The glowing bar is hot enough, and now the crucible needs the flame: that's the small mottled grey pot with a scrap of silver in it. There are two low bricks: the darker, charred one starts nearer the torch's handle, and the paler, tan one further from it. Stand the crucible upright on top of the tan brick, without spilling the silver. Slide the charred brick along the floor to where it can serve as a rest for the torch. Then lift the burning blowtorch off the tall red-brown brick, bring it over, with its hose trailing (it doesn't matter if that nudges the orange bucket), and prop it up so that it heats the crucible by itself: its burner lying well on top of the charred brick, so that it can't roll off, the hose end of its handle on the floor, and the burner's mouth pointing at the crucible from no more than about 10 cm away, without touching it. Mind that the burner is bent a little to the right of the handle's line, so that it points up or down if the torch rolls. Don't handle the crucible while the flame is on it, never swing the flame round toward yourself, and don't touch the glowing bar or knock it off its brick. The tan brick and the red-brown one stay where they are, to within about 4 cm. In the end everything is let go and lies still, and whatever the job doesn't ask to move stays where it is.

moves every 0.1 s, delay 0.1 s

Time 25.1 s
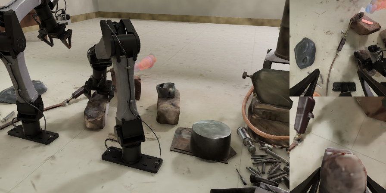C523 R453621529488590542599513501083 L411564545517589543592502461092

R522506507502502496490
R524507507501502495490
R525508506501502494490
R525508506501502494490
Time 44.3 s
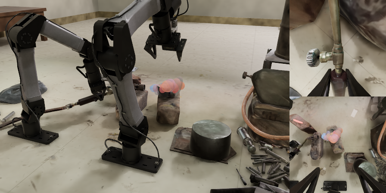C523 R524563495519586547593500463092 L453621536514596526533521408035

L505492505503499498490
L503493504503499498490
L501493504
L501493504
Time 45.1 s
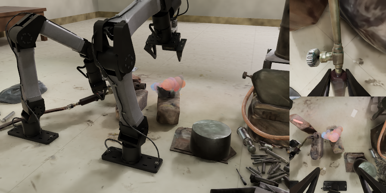C523 R524563495519586547593500463092 L454621536514595528534522409035

L502495502
L501496502
L501498501
L501498501
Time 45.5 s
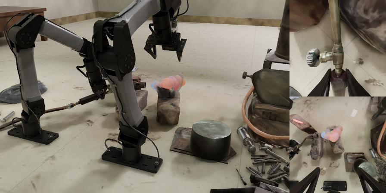C523 R524563495519587547593500463092 L454620536515595529535522409035

L501498501
L501499501
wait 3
L501506500
L501512499500501501490
L501517498
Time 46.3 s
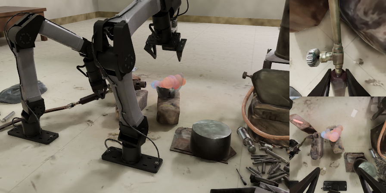C523 R524563495519587547593500463092 L455619537516594530535523409035

L500523497
L498528495498501503490
L496531493497501504490
L496528493496501504490
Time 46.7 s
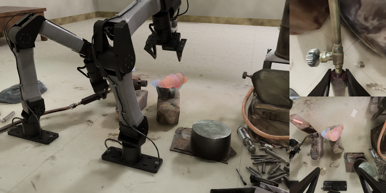C523 R524563495519587547593500463092 L456620538518593532535524409035

L495526493496500504490
L495525493496500505490
L495524493496500505490
L495524493496501505490
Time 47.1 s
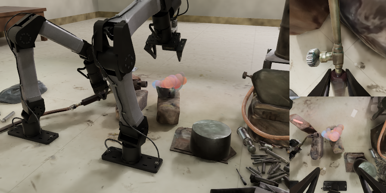C523 R524564495519587547593500463092 L456621538518593532535525410035

L495524493496501505490
L495521493496500504490
L494514494496500503490
L494507495497500502490
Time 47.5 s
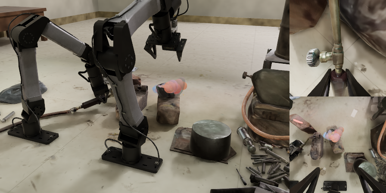C523 R524564495519587547593500463092 L456626537516594530534524409035

L495504496
L495504496
L496504496
L496504496
L496504496
L496504496
L496503496
L497503496
L497503496
L497503496
L497503496
L497503496
L497502497499500501540
L498502499499500501540
L498496497500500501540
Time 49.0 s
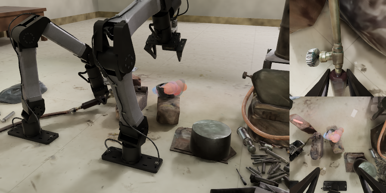C523 R524564495519587547593500463092 L455627536515594529533523409072

L501486499501500499520
L499473496501500499515
L498460495502500498507
L498442495502498495500
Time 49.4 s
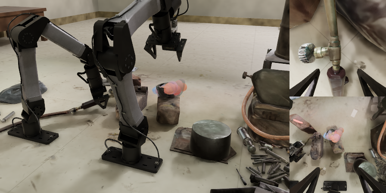C523 R524564495519587547593500463092 L453625534514595528533522408091

L499430496501496492500
L499425498498493487500
L496426498494490484500
L493432498492489484500
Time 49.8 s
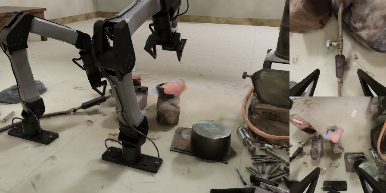C523 R524564495519587547593500463092 L453605534522593530539520410091

L492435498491489484500
L495444495491491485500
L496450495492492486500
L498460494494494488500
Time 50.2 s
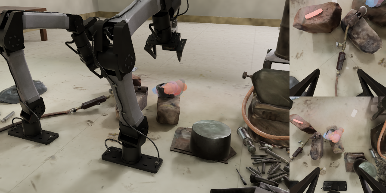C523 R524564495519587547593500463092 L451589536531591526551508414091

L499466494496496490500
L501474495498497492500
L502478497499498494500
L502480499501499495500
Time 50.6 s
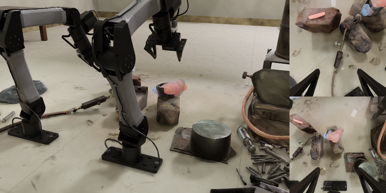C523 R524564495519587547593500463092 L450585534534591523553501415091

L502481501502499495500
L502482502502499495500
L502482502502499495500
L502484502502499495500
